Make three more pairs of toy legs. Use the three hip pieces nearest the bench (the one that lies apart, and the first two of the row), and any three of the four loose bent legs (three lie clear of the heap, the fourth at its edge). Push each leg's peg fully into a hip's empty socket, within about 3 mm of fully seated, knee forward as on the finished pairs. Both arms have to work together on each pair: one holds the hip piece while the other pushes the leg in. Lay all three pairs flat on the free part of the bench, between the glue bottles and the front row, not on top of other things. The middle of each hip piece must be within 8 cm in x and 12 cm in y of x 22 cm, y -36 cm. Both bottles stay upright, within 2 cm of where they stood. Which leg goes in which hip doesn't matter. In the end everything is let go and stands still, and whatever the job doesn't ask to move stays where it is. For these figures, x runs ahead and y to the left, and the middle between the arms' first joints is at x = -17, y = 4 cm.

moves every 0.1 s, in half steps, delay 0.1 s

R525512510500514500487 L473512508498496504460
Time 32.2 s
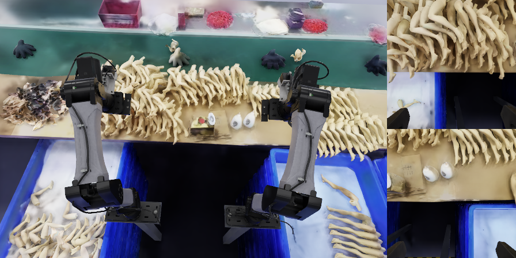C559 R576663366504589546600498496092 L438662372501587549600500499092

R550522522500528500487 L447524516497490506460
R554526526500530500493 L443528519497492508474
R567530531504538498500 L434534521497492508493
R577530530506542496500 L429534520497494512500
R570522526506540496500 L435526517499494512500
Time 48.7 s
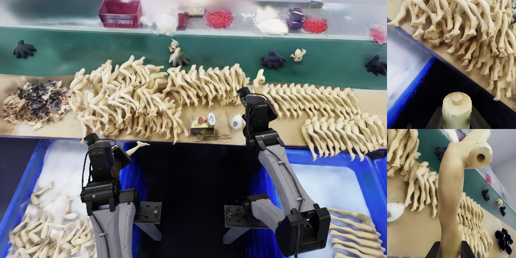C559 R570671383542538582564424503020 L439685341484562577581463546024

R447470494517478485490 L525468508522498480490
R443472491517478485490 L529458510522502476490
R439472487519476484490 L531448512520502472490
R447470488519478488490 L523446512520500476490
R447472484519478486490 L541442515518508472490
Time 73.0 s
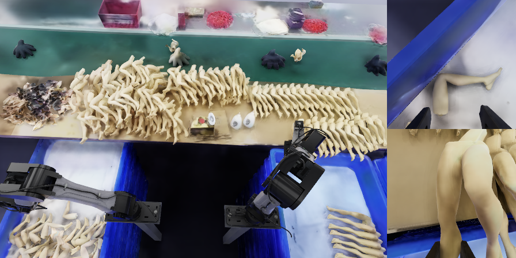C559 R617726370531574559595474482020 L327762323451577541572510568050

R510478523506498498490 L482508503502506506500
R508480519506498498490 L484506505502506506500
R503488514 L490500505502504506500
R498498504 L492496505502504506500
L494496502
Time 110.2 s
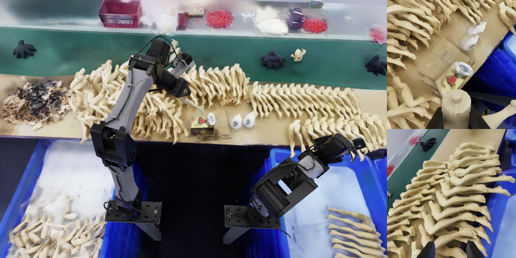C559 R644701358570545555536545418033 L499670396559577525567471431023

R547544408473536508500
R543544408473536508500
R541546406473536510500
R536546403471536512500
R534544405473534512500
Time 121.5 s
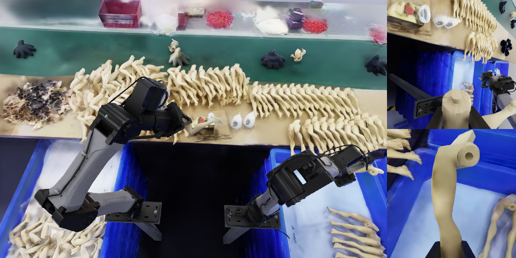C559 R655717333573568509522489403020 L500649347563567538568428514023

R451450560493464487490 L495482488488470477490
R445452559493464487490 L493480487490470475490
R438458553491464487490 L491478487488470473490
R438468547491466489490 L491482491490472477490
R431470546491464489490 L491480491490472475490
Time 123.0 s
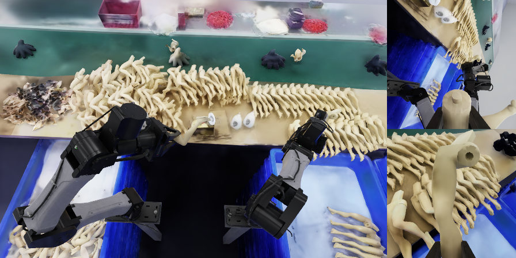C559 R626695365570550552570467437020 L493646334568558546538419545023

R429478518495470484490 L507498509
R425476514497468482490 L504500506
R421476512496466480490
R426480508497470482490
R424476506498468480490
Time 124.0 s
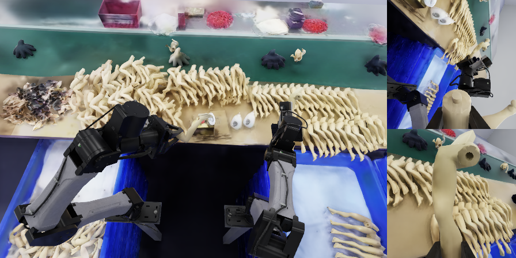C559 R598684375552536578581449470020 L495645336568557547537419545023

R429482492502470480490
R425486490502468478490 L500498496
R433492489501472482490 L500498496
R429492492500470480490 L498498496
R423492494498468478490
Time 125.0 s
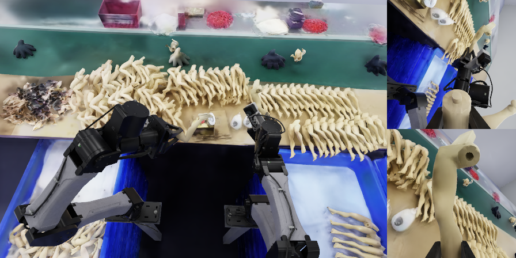C559 R570678377523526594572431502020 L495645336568557547538419545023

R429500488500470478490
R441498487501474482490
R438498483500474480490
R434496481502472478490
R442496481503476482490
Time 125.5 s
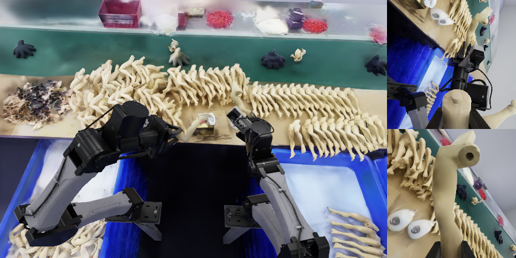C559 R556678377506526596562423517020 L494645336568557547538419544023

R442494479504474480490
R438492475506472477490
R448492476507476481490
R444490472506474479490
R441488469508472479490
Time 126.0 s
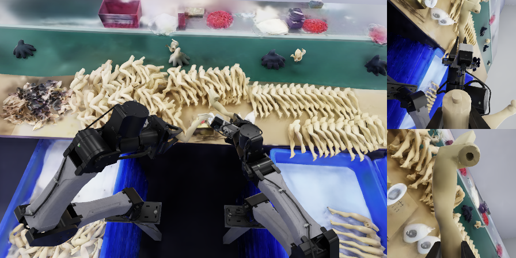C559 R542678375489526596547416528020 L494645336567557547538419545023

R449488470509476483490
R445486466510474481490
R443484463512472479490
R453484466511476483490
R453482462513474483490
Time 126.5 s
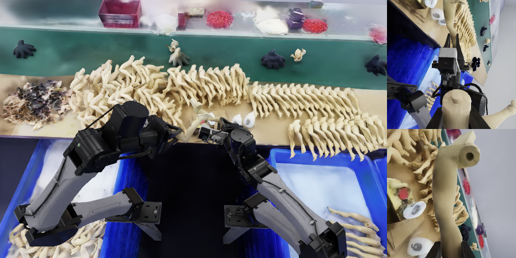C559 R528678370472526592529411534020 L494645336567557547538419545023

R450480458513472483490
R457480461513476487490
R452478456515474487490
R450476452517472485490
R458476457515476489490
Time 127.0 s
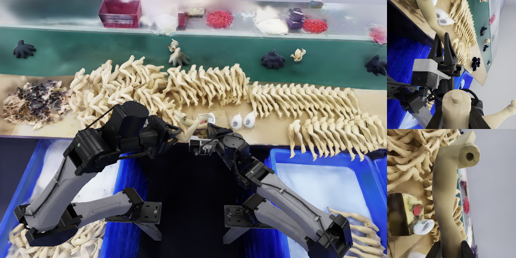C559 R517678363457526586512407534020 L494645336568557547538419545023

R464474457515476489490
R469474458515478491490
R464472455517476491490
R477472466514484495490
R486470473514488497490
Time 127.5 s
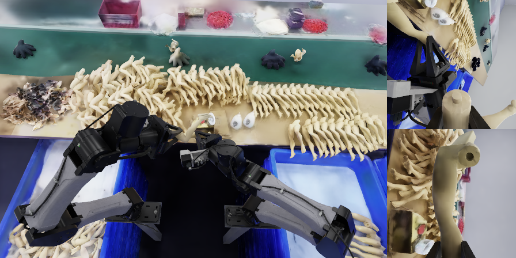C559 R507678355444527578496405530020 L494645336568557547538419545023

R490470475512490499490
R490470473512490499490
R492470477512492501490
R496468480510494501490
R497468482510494501490
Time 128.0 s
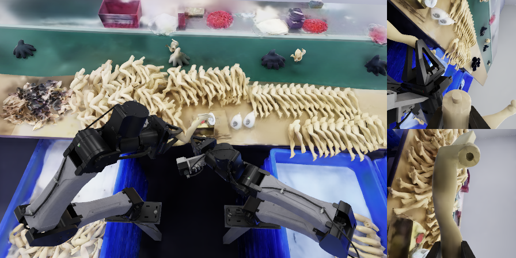C559 R503678351438527574489404526020 L494645336568557547538419545023

R497468482510494503490
R496466480510494503490
R499466484510496503490
R503466488508498505490
R505466494507502507490
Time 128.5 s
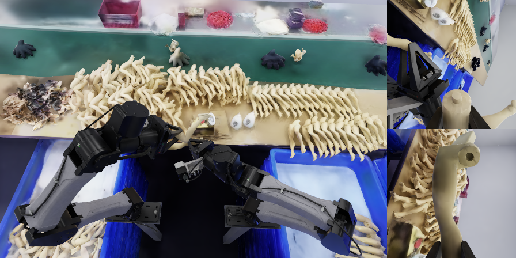C559 R500679348435527571485404523020 L494645336568557547538419545023

R508466495507502507490
R508466495507502507490
R508466495507502507490
R508466495507502507490
R508470497505502508490
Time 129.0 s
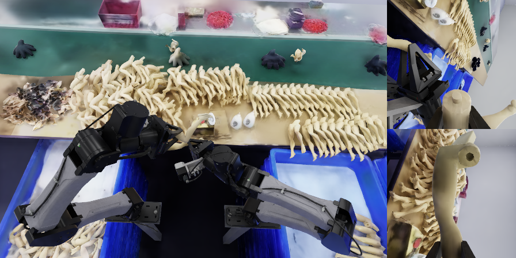C559 R501678347435526572485403522020 L494645336568557547538419545023

R506480500502502506490
R502494500
hold
hold
hold
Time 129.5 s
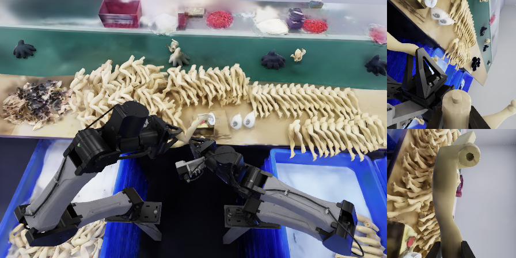C559 R501674347435522573488403520020 L494645336568557547538419545023

R508506499490502501490 L500528506494498504490
R518510499480506502490 L501554512489496511490
R526512498472508504490 L501582514483494517490
R530512496468510507490 L501598514480494520490
R522514496474508506490 L497596512480494520490
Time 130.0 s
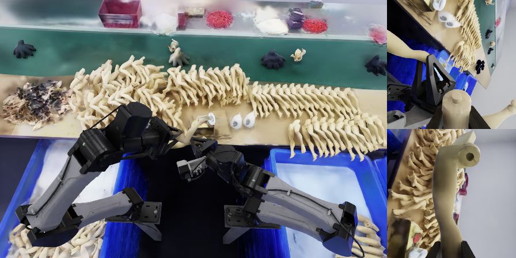C559 R504674347437527573489404526020 L494651337564562545541423549023

R512516495480504504490 L495586512481494518490
R504516496486500501490 L497572508485494515490
R502510498490500503490 L496564504487496513490
R500504498494498502490 L496558502487496511490
R498502498494498504490 L494554502489496509490
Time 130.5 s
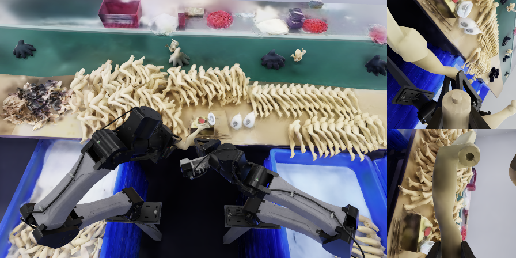C559 R506676347440533573490406534020 L493663338557571541546431556023

L494544502491496507490
R496498496 L496540502491496507490
R498498498 L498538502491498507490
L496542500491498507490
L496544500491498507490
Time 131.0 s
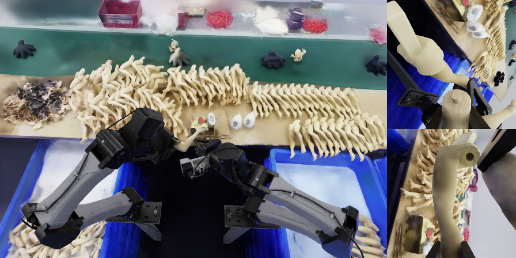C559 R506676347439533572492407536020 L492667339554574540547434559023

L496542498491498507490
L498534500495498506490
L500528500494498504490
L500524500496498504490
L500522500
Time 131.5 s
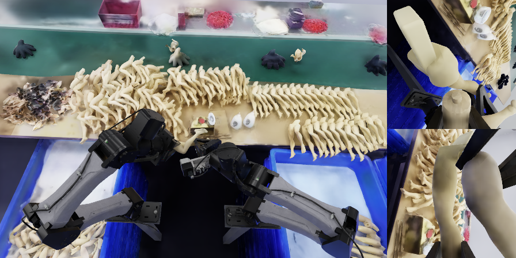C559 R506676347439533571492407536020 L491670339552576538548437561023

L500522500
L500522500
L500516502
L500508502
hold
hold
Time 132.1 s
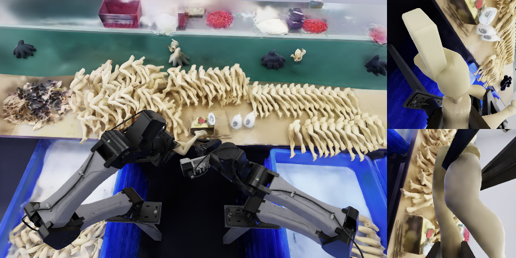C559 R506676347439533571492407536020 L491673339551578537548439562023

hold
hold
L496502502
L492502503500498500490
L489502507500494500490
L485502509500492500490
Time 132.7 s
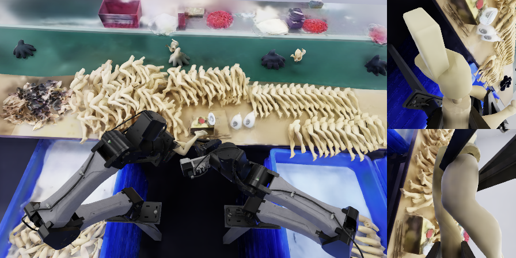C559 R506676347439533571492407536020 L491673339551578537548439563023

L485502511500492500490
L485502511500490500490
L487502511500492502490
L487502511500492502490
L489502511500492502490
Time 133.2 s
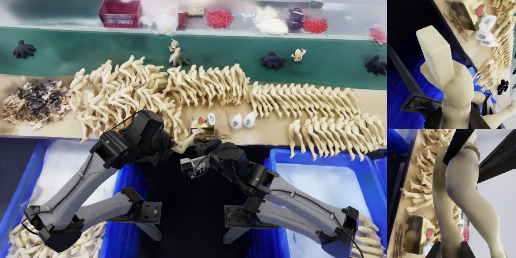C559 R506676347439533572492407536020 L489674340549578539545439565023

L489502511500494500490
R498494500509500493490 L489502509500494502490
R500490502517498489490 L491502509
R500488502519498486490 L493502507
R500486504519498486490 L493502507
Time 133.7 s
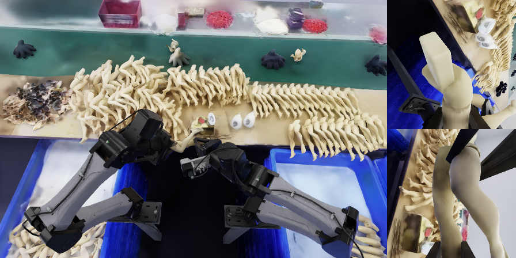C559 R506676347439533572490406534020 L489674341549578540544439566023

R500486502519498486490 L493502507
R498488502517498487490 L493502507
R500490500513500491490 L493502507
R500492500508500495490 L493502507
R500498500502500500490 L493502507
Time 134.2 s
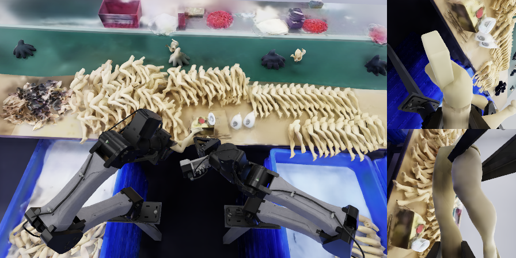C559 R506674347440531574484405527020 L489674341550577539543439566023

R500500500496500502490 L493502507
R498504498493500507490 L493502507
R498506496489500509490 L493502507
R498508496485502511490 L492502505
R498512494483500511490 L492502505
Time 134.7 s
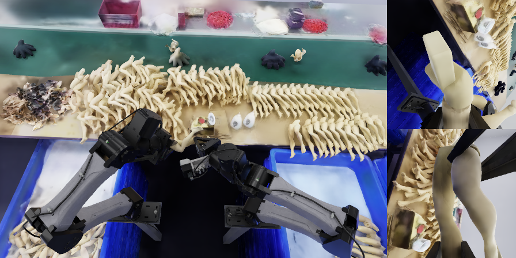C559 R506674347440531574486405528020 L489673341550577540543438566023

R498512494485500509490 L492504503
R496510494489500507490 L492504501
R496506496496498502490 L492502499
R498502496500498498490 L498502496
R498500498504498496490 L498502496
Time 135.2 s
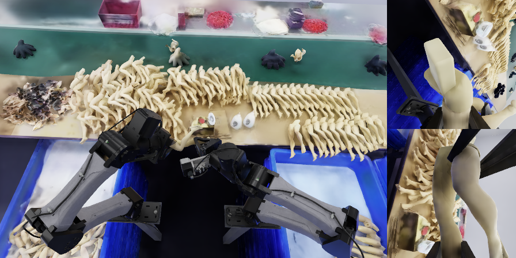C559 R507675347440532573489406532020 L488673342549577541543438566023

R498498498507498491490 L498502496496498500490
R498496500507498493490 L498502496
R498498498507498493490 L498502496
R498498498507498493490 L498500496
R498498500505498494490 L498500496
R498498500505498494490 L498500496
R498498498505498494490 L498500496
R498498500505498494490
R500498500506498496490
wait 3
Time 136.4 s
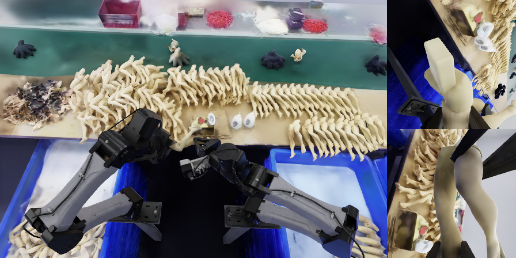C559 R506675347440532573486405530020 L488674342548577541543438566023

hold
L502498500500502500528
L502498500500502500528
L502498498500502500522
R500498500496502504490 L518490495501508492500
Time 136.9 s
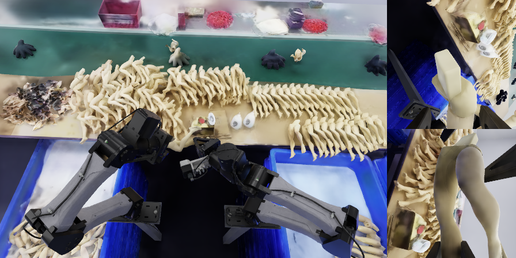C559 R506675347440531573484405527020 L485675342543579542542440568049

R500500500496502504490 L522488494501510490500
R500500500496502504490 L520490496501508492500
R500500500496502504490 L501468488501508492500
R500500500496502504490 L480446482503506492500
R500500500496502504490 L466430471513502487500
L457438461519500488500
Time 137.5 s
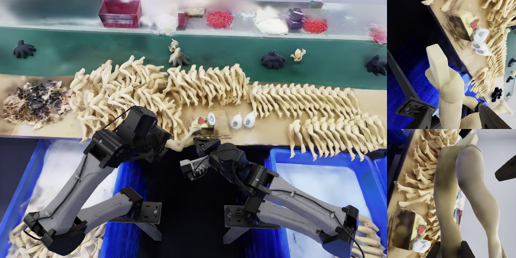C559 R506675347440531573485405528020 L484668342546576545539437567049

L464456457519502490500
R516504523495514508490 L456466479524494496500
R532510544489526515490 L448476506528486504500
R543514555486532519490 L443500539523480516500
R543518557486534521490 L442516557520480524500
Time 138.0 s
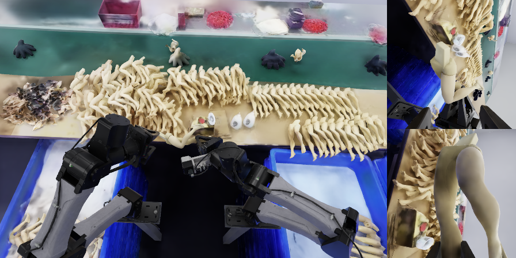C559 R509675350444531577492406532020 L474658338547564560529424558050

R532520544488526521490 L449526564516482527500
R527524538488524521490 L449534568513486531500
R531530538488524519490 L446536571511486533500
R533534539488524519490 L440538573509484533500
R535534539490524519490 L433542568507484534500
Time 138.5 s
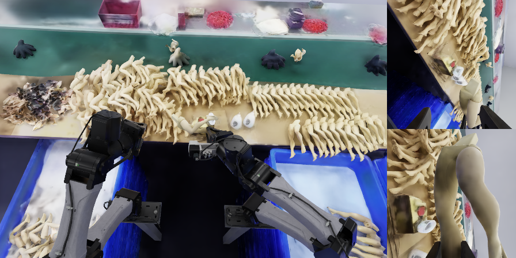C559 R518674359457530585512408538020 L463662348527565571529424559050

R533536537490522519490 L427540562505484534500
R533534535490522521490 L423540558503484536500
R520528524493514515490 L445530545502492528500
R522528524493514515490 L441534539500492528500
R526530524493514517490 L431536534500490528500
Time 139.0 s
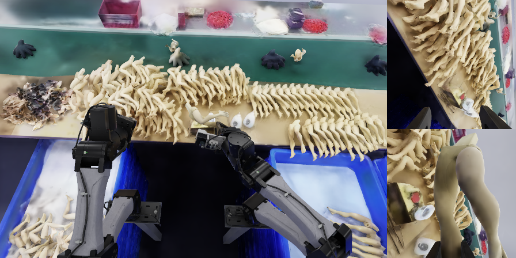C559 R526677365469530590528412539020 L451668357507568573532429563050

R536532529491518519490 L414544533497484532500
R524532522493512515490 L434536529496490526500
R522530520493512517490 L434536523496492526500
R524532520493512519490 L423538518494490529500
R534534523494516521490 L409544513492486531500
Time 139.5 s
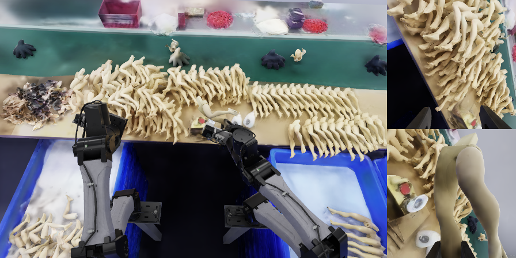C559 R534678369480530593542416536020 L438673360491570571534435568050

R526532518495512516490 L429538512492490525500
R523530516495512516490 L430538506490492525500
R528530518495512518490 L424538500490490525500
R538532521496516520490 L411546493486486527500
R527532516495512516490 L429540496488490523500
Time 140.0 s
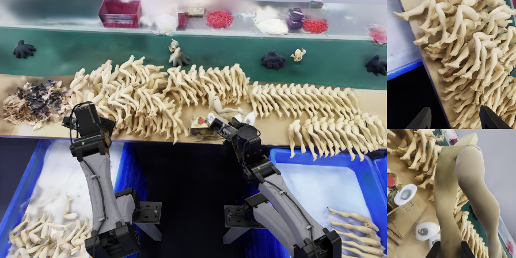C559 R542681373490530595555422530020 L423679360475572565532443576050

R525532514495510516490 L431540492486492523500
R529530514497512518490 L426540484486490523500
R540532517498516520490 L414546473484486523500
R527532512497512516490 L432538479486490519500
R527530510497512516490 L434540475484492519500
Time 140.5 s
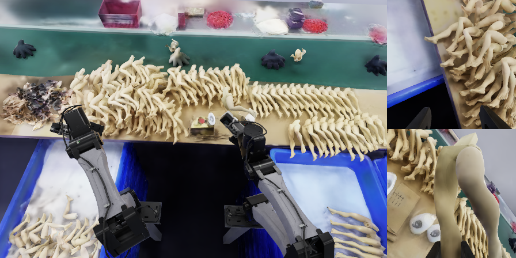C559 R551683376501531595566429523020 L409686357461574554528453584050

R533530509499512518490 L433542469482492520500
R545534510500518520490 L422550456478488520500
R533534509497512516490 L439542467481492518500
R529532508499510518490 L443542463481492516500
R533528507499512518490 L440542455479492516500
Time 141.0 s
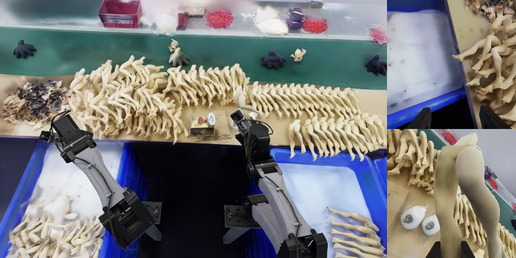C559 R560686377510531594576436513020 L398692350451576544523463590050

R541532507502516520490 L431548441475488514500
R529530506499512516490 L446542454479492512500
R530532504501512518490 L452542452479492512500
R536530501501512518490 L453544444477492512500
R546534500502516520490 L448550430475488510500
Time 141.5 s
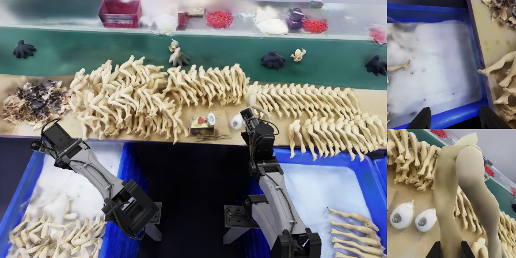C559 R568687377520531593583444502019 L388697341444577531517474595050

R532532501501512516490 L459544443477492508500
R528532500503510518490 L463542443477494508500
R534532497503512518490 L465544437477492508500
R546532494504518520490 L461550421472488506500
R532528497503512516490 L471544436476492504500
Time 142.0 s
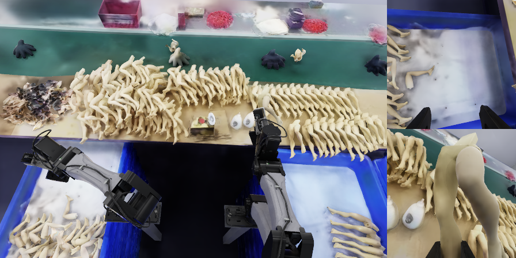C559 R578689376530531590587453488019 L380704329440578517508485599050

R530528496503510516490 L475550442476494504500
R534532493505512518490 L477558440478494502500
R543534490506516520490 L478572430476492500500
R530532494503512516490 L483558443480494502500
R530530494503512516490 L487564461484498503500
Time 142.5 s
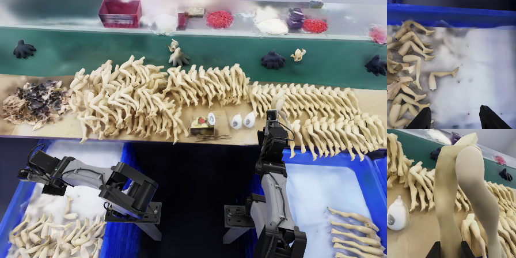C559 R587691374539532586589462473019 L376713317440580503500496600050

R533532491505512516490 L488574475486500505500
R545536486505518518490 L490594475488500503500
R533536489503512516490 L490574479490500505500
R528546496499510516490 L489566483493500509500
R528558500495510518490 L487566489495500510500
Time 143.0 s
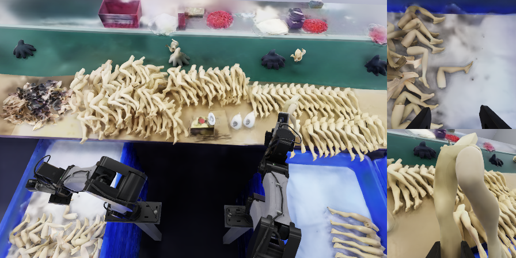C559 R595694372548533581587472460019 L375728313442581498498501600050

R534570499492512521490 L495584490495500508500
R523584506482506520490 L499590488495500506500
R507592515475498518490 L493582489495500508500
R496588522475494516490 L485568491497498510500
R494568521481492512490 L483556485497496506500
